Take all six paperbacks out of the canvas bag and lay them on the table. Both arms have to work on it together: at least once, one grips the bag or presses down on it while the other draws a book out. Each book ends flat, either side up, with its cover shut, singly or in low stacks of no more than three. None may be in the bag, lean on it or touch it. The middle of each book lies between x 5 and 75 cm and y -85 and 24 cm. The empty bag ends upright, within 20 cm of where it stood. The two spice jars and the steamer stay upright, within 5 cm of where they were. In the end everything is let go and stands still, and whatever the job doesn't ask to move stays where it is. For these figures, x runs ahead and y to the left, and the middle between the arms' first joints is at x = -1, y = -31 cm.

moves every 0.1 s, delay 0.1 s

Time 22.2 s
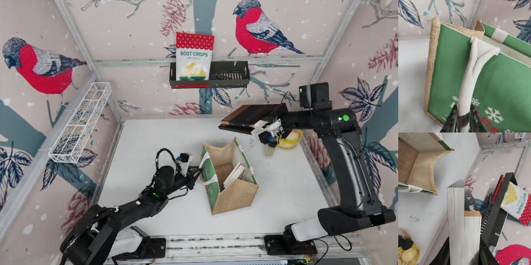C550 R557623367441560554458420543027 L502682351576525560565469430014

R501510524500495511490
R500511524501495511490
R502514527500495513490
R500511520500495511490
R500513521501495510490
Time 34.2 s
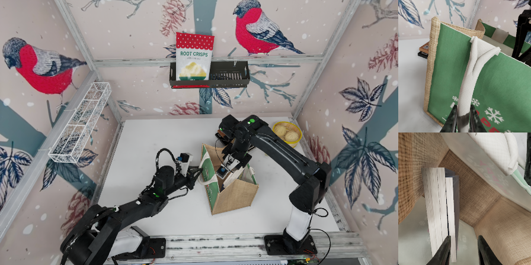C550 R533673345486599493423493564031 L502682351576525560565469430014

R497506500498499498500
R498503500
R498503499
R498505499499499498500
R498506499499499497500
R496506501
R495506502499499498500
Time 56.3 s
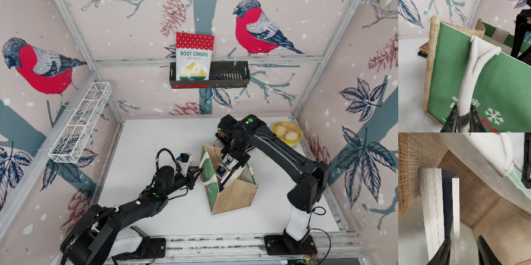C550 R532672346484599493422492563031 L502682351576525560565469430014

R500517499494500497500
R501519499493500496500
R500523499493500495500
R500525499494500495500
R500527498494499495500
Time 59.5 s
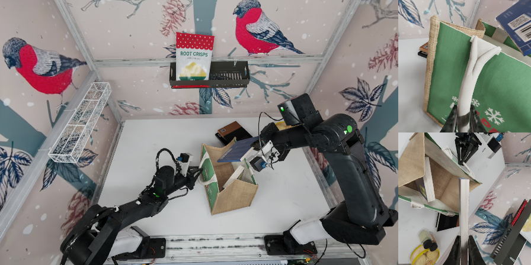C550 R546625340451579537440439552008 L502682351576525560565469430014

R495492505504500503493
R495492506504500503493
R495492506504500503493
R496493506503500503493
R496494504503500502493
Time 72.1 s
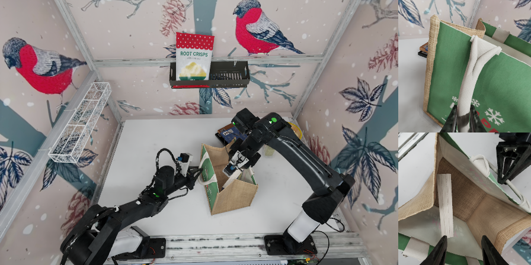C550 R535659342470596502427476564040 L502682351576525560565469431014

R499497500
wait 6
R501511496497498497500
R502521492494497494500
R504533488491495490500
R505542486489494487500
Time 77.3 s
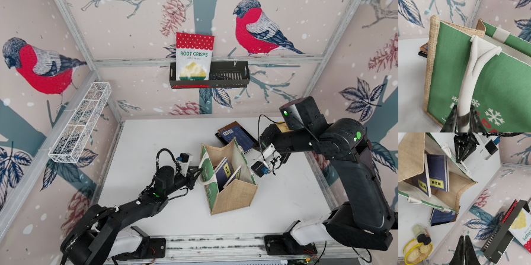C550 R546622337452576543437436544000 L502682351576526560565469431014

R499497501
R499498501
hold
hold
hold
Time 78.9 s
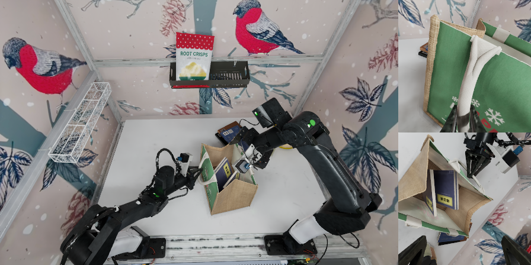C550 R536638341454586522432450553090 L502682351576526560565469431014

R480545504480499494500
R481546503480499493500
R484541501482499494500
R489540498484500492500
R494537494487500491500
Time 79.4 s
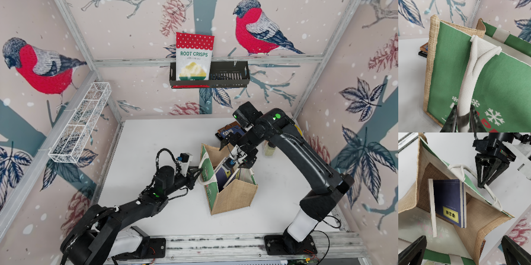C550 R530653345460592503428466560090 L502682351576526560565469431014

R497534492488501490500
R498530491490500490500
R499527493491500491500
R501525493492500491500
R502522494492500492500
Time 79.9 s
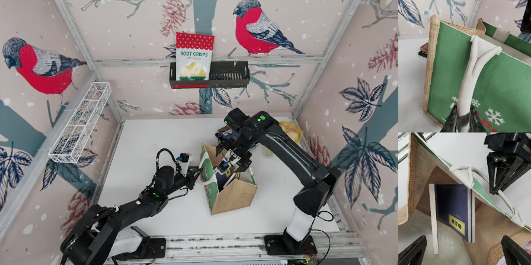C550 R528663344466594494425477562090 L502682351576526560565469431014

R502520494493500492500
R502519493493500492500
R502519492493500492500
R502519492493499492500
R503518492493500492500
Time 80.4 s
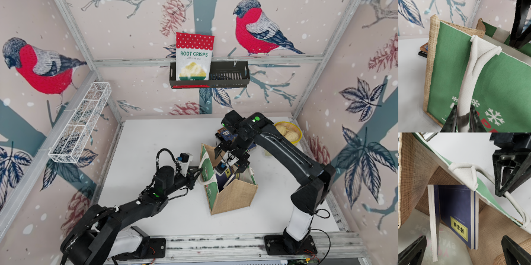C550 R527666344469595491425481563090 L502682351576526560565469431014

R503516493494500492500
R504513492495500493500
R504511492495500494500
R504511493495500494500
R504510493495500494500
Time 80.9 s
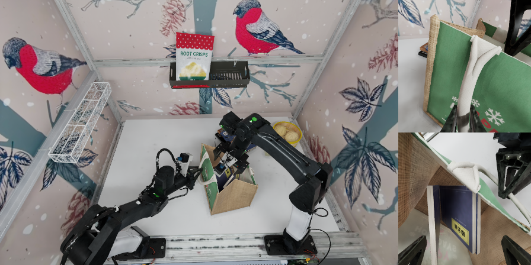C550 R527668344470595490424483563090 L502682351576526560565469431014

R503509494496500495500
R504506494497500496500
R504503496498500497500
R503500497
hold
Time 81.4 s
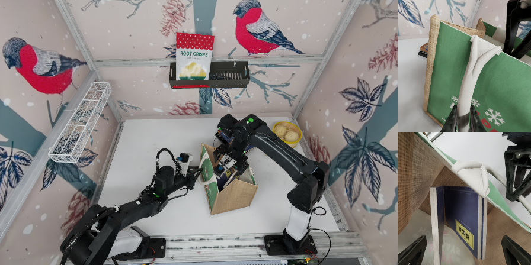C550 R527671343475596487423488563090 L502682351576526560565469431014

hold
hold
hold
R499499501
R499499501
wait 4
R499503502500499500500
R499506502499498499500
R499509502498498498500
R499509502
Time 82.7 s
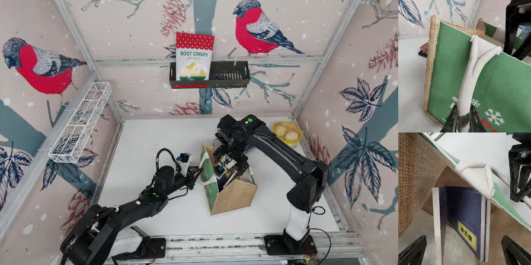C550 R528672343476596485423491563090 L502682351576526560565469431014

R499508501499499498500
R500507501499499498500
R500508501
R500510501498499498500
R500510501498499498500
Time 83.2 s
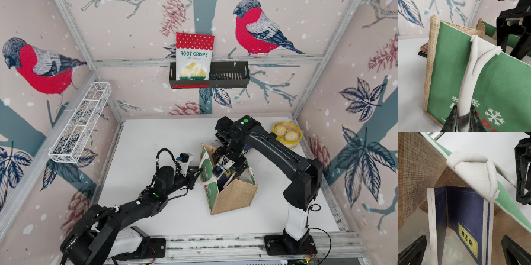C550 R527675343479596483423494563090 L502682351576526560565469431014

R500511501498499497500
R500511501498499497500
R500510500498499497500
R500509500
R501509499
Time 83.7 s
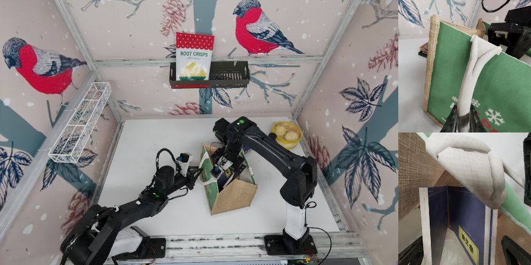C550 R527679344482596480422499563090 L502682351576526560565469431014

R501507499
R502506499
R501503499
R501503499
R502503499
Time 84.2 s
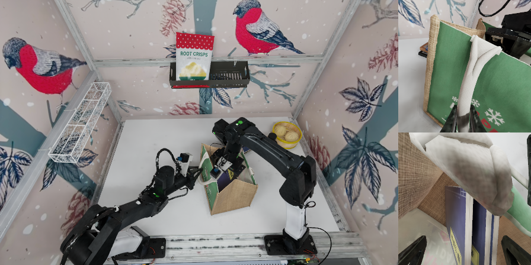C550 R527680344482596480422499563090 L502682351576526560565469431014

R502503499
R502502499
hold
hold
hold
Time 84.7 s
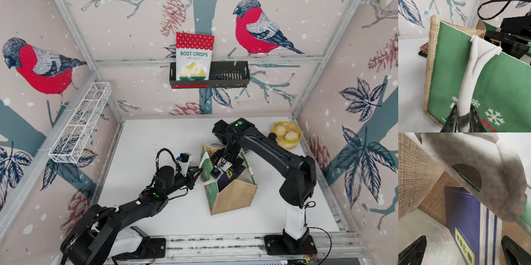C550 R527681343483596479422500563090 L502682351576526560565469431014

R501499499500500500487
R501499499500500500487
R502499498501500500477
R505499496500500500484
R507498494499499500476
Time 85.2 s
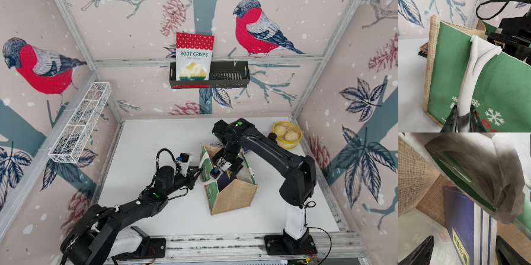C550 R527682344483596480422499563069 L502682351576526560565469431014

R507496494499499500483
R509496493499499501479
R510496492499499501487
R508496493499499501493
R507495494500500502494
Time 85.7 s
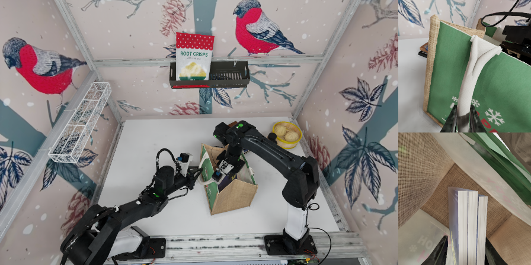C550 R529682341484596478421501561038 L502682351576526560565469431014

R507496494500500502494
R508496494
R507495496
R506496497
R504496498
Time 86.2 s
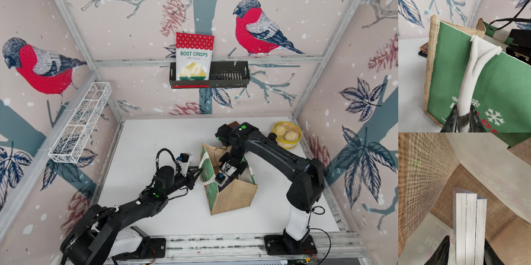C550 R531683339484596478420501561034 L502682351576526560565469431014

R502496499
R501495500
R501495501
R501495501
R501495500
R500495500
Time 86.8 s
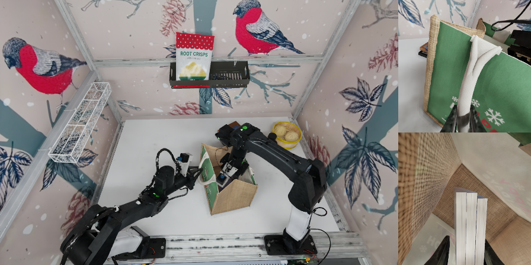C550 R532683339484596478420501561034 L502682351576526560565469431014

R500497499
hold
hold
hold
hold
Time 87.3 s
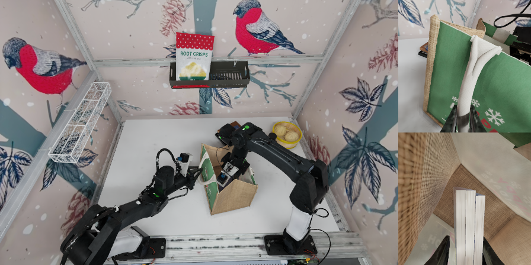C550 R532682339482596478421499561034 L502682351576526560565469431014

R499500500499500500466
R499500500499500500466
R498500502500500500476
R496500505502500501477
R496494505503500502477
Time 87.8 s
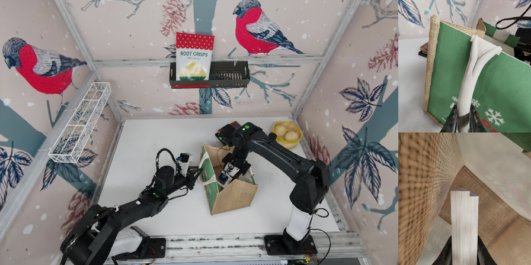C550 R533681337484596476421502561023 L502682351576526560565469431014

R497489505505500503490
R497478504508501504490
R497467505511501505490
R499452504515502508490
R503442502517502509490
R507434497519503509490
R509431495520503510490
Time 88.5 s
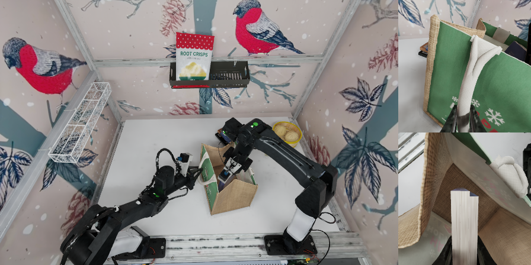C550 R532670340475596490422486561023 L502682351576526560565469431014

R512431493520504510490
R513432492521504511490
R515433493522504512490
R515433494523504513490
R515436497522505513490
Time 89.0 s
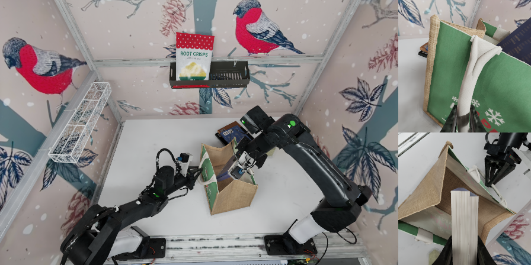C550 R536646337461591513427461556023 L502682351576526560565469431014

R514438501521505513490
R512445504519506513490
R509450506518505512490
R506464508514505509490
R503473508511504507490
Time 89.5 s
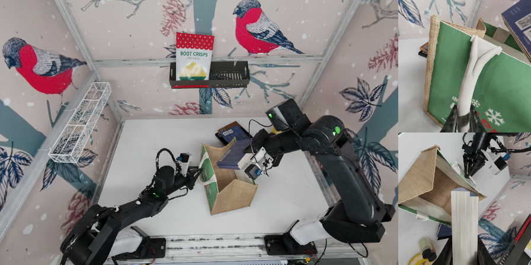C550 R541628335450582529435443549023 L502682351576526560565469431014

R501480509509503505490
R500482509508503505490
R499481509509503505490
R498482510509503505490
R498483509508503505490
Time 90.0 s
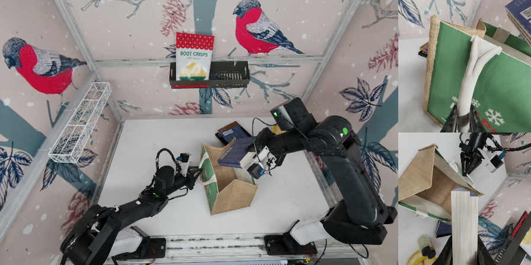C550 R542626335450581532436441549023 L502682351576526560565469431014

R497486508507502504490
R497489506505501504490
R498493503503501502490
R499497501
hold
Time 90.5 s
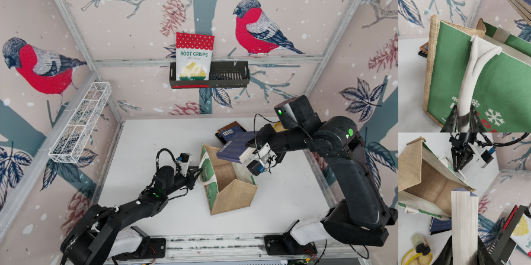C550 R542623337448576538439436546023 L502682351576526560565469431014

hold
hold
hold
R503499502501503501490 L496500502500500500490
R506498504502506501490 L492500504
R510496506504510502490 L487500506
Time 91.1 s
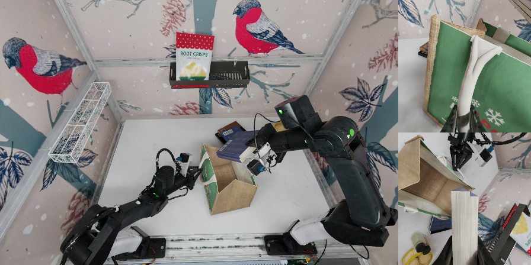C550 R542622337448576539440435547023 L502682351576526560565469430014

R514496508504513502490 L483499509
R519497510505517503490 L479500511
R522497512506520503490 L477499511
R526499514507524503490 L477499511
R529498515508526504490 L479499510
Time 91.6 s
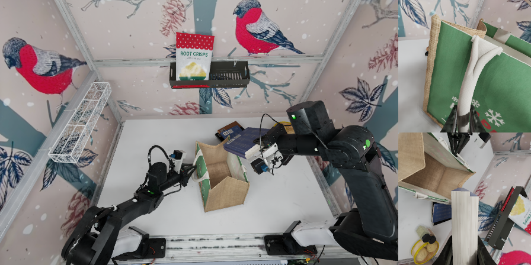C550 R549620338453571553451429551023 L495682355576525560565469431013

R531500517508528504490 L483499509
R532502517508528504490 L485499509
R532507518508529503490 L488499509
R533510519508530502490 L489499509
R534515519508530502490 L492499508
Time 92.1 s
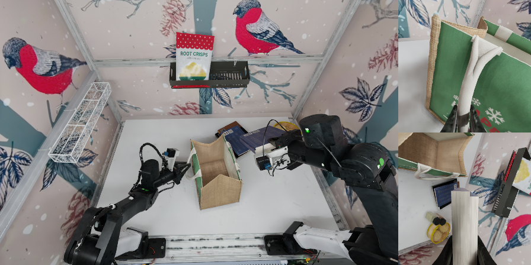C550 R561621339468564570471423557023 L488682357577524558563468430013

R535517518508531502490 L495499507
R535522517508531502490 L496499506
R536524516509531501490 L496499506500498502490
R536527515509531501490 L496499506500497502490
R536528514509530501490 L496499506500497502490
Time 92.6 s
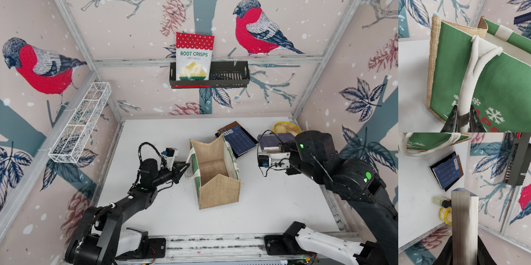C550 R572632342492560580492420559023 L488682357578525558563468429013

R530519513508525501490 L496499506
R530519512509524501490 L496499505
R530522511509524501490 L497499504
R529525509508522500490 L498499503
R529529509508522500490 L498499502
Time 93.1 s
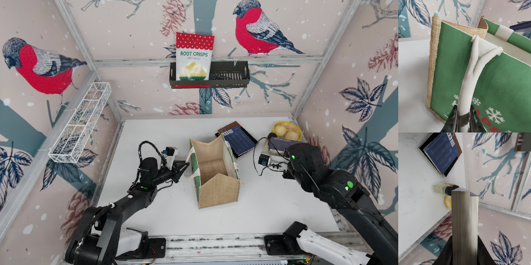C550 R582644344511555583509417554023 L487682358577526558564469429013

R528529511509522500490 L499500502
R528531511510521501490
R527532512510521501490
R526532514511520502490
R524532515511519502490
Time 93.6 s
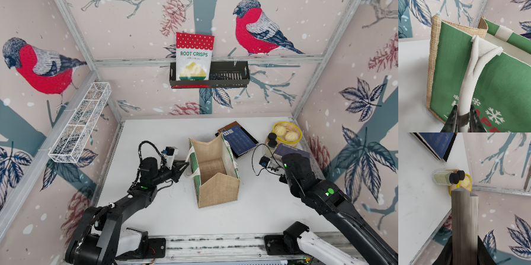C550 R590659346527551582523414546023 L487682359576526559565469430013

R519520512510515501490
R516519513510513501490
R515522515510513502490
R517531516510514502490
R515523512507512500490
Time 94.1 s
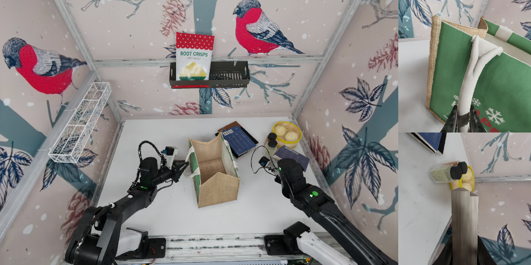C550 R594672351535547581533413536023 L487682359576526560565469431013

R514523511506511500490
R513525512505510500490
R514524509504510499490
R513528505500509497490
R512528502499508497490
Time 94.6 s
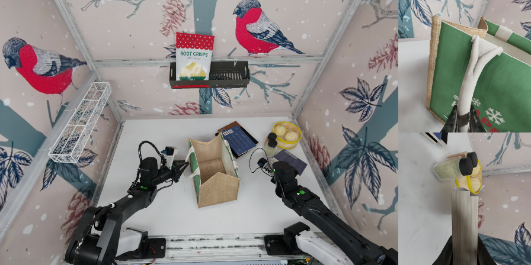C550 R597685355540547578537413533023 L487682359576526560565469431013

R512529501500507497490
R512531499500507496490
R510527498501506496490
R508522499503505497490
R505521496504505497490
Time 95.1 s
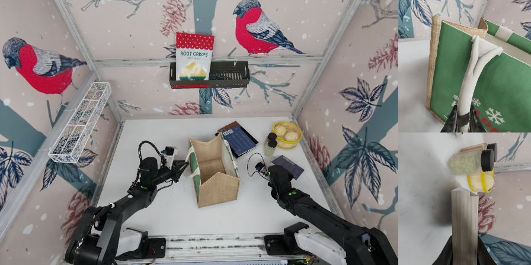C550 R598698355542549576537414535023 L487682359576526560565469431013

R502523494503505497490
R504521492501505497490
R502525489499504498490
R502528488498504499490
R501532486496503499490
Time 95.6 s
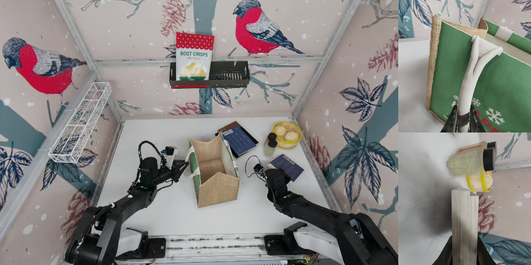C550 R597701356546543578537411527023 L487682359576526560565469431013

R502530486495502500490
R504531485494502501535
R504533485492501501535
R503535485491500500528
R505527487493501498500
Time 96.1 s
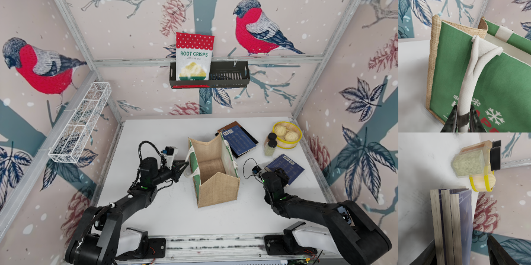C550 R596706356546542578538411526055 L487682359576526560565469431013

R506523489494501498500
R506522489495502498500
R506521488494502497500
R506519488494501497500
R507516487494501497500
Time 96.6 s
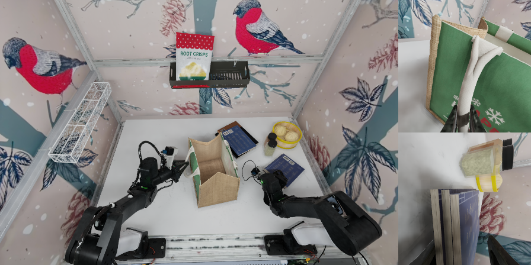C550 R596710356545543578539412526055 L487682359576526560565469431013

R507515487494501497500
R507516487494501496500
R507516487493501496500
R507514488494501497500
R505508492496501497500
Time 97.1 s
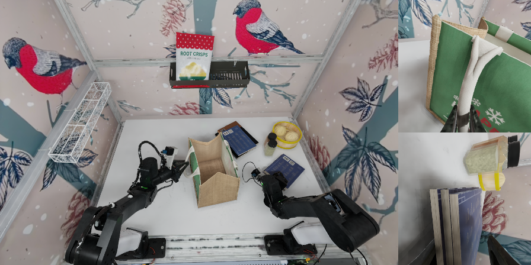C550 R597712354546544577538412528055 L487682359576526560565469431013

R504505495497501498500
R503504496497501498500
R503503497
R502502498
R502500499
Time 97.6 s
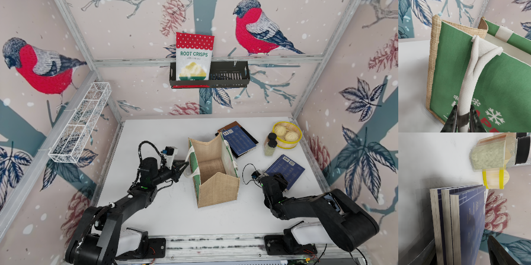C550 R597714353546546576537412531055 L487682359576526560565469431013

hold
hold
R500498501
R500498501
R500498502
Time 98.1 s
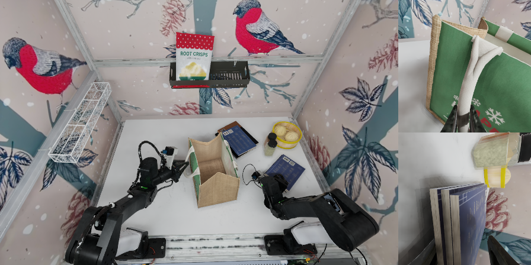C550 R598714352547547575536412532055 L487682359576526560565469431013

R500498502
R499498502
R499498502
R494498498 L500500500500500500520
R489497494 L500500500500501500520
R483497488 L500500500500500499516
R479496485
R482488485
R486482484 L500498500
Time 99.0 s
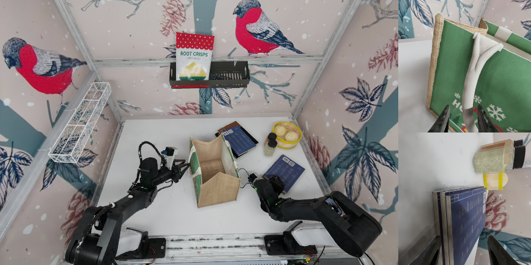C550 R591712350545545577536412530055 L487683359576526560565470430032

R496478484497503499500 L495496496
R504478485495503497500 L490495492
R509490486493502495500 L490494491
R508495488492501495500 L489493487
R505499490491499495500 L489495486
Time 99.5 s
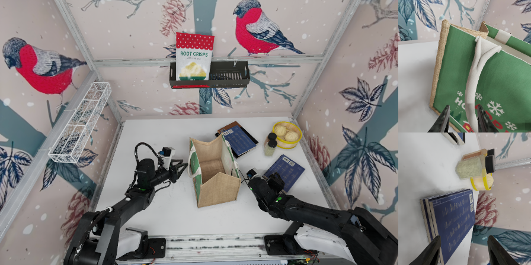C550 R588701348546542578541412524055 L484681358575524561566470431032

R503496493493499496500 L487498484497502501500
R501495495495499497500 L489500485497503501500
R501499495495498497500 L494502488497503501500
R500501495495498498500 L496504489497503501500
R500502496496498498500 L496504489497503501500
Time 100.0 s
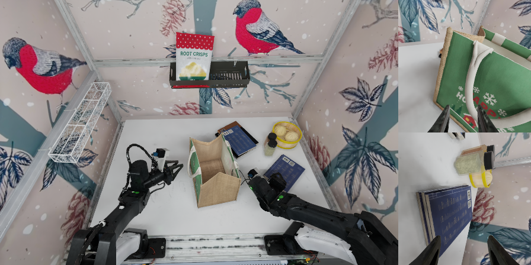C550 R589699347548543576539412526055 L479678355575524562566470431032

R499503497496498498500 L494502489
R499503497496498499500 L494500489
R499503497496498499500 L495501489
R498503498497498499500 L496502490
R498502499497498500500 L498503492
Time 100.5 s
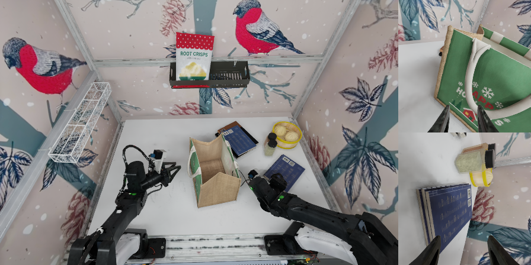C550 R590699346548544576537411528056 L476678353575525561566470431032

R498502499 L500503493
R498502500 L501502494
L501502495
L501501495
L500501495
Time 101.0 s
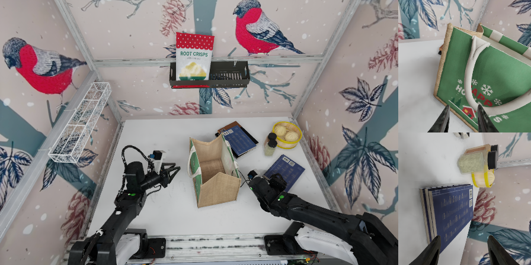C550 R589699346547546575537412530056 L476678352576525560565469431032

L500501496
L500501498
hold
hold
hold
